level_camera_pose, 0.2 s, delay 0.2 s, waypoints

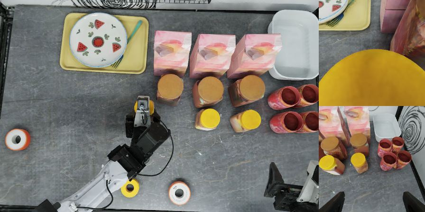R 328 619 -61, 9 62 78, 99 1 -12, 89. L -37 816 106, 4 66 75, 100 -1 -4, 55. Camera 865, 1 99 15, 100 -1 0
R582655235509562578599501488089 L491704276504566575600499496055

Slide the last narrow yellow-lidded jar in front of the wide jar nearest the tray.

R582655235509562578599500488090 L497705273502569573600500497052
